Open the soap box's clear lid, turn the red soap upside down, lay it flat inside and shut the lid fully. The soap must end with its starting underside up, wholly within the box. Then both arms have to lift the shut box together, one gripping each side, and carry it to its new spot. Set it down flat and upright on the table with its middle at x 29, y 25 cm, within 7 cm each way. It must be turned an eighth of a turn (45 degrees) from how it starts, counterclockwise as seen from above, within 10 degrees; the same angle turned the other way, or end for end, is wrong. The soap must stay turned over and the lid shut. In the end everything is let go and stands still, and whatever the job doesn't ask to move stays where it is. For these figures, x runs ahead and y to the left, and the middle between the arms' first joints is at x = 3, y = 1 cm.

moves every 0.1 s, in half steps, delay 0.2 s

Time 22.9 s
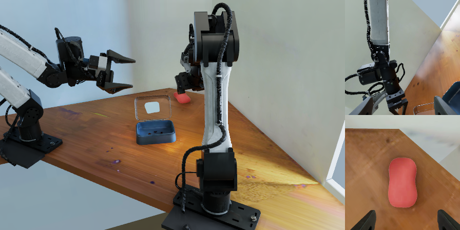C530 R514626517476578558593502536071 L473589468599500484490579440073

R504508495
R503504498
hold
hold
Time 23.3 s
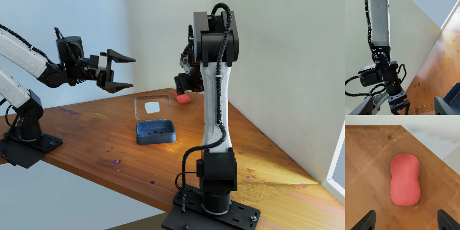C530 R514627516476579556593503535071 L473588468599499484491580440073

hold
hold
hold
R494516512
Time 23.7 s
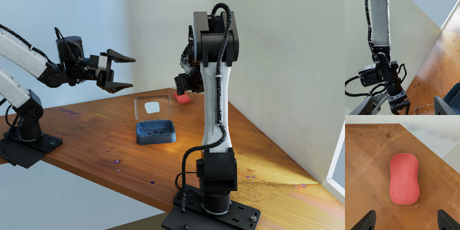C530 R514627516477580556594503535071 L473588468599499484491580440073

R488528521503502500500
R484534526
R487522534507502500500
R491504539511502502500
R496492542513502501500
